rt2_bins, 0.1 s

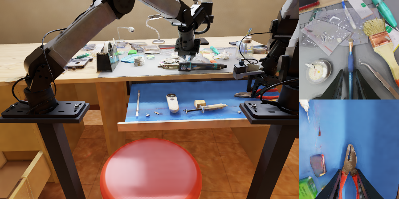R 241 -332 -57, 10 30 -95, 99 7 13, 35. L 455 -119 15, 59 -18 -79, -29 -96 1, 30. Camera -414 1 270, 88 7 -48, 6 -100 -3

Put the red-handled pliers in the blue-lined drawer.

0 128 128 128 128 128 128 101 128 127 129 128 128 128 255
